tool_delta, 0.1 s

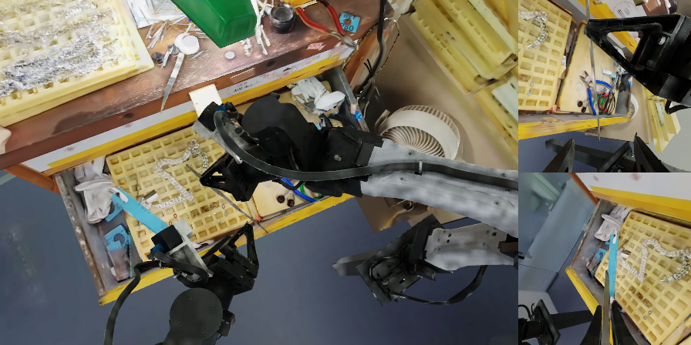R -82 546 162, -83 56 -4, 32 54 78, 8. L -30 552 64, 29 46 84, 60 -77 21, 52. Camera 756, 1 95 30, 100 -1 0

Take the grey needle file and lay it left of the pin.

R512474494507503496492 L499498504502500498501
